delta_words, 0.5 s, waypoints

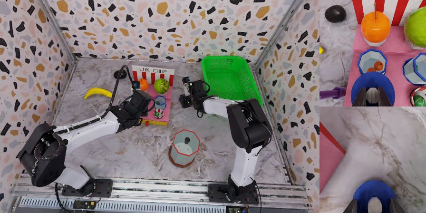R 152 815 558, -21 76 62, 94 -1 33, 40. L -87 707 455, 1 65 76, 100 1 -3, 15. Camera 843, 2 85 53, 100 -2 0

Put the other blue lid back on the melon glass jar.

R tipaway 0 close 18 L right 9 up 10 away 43 tipaway 2 ccw 8 tipright 2 close 7
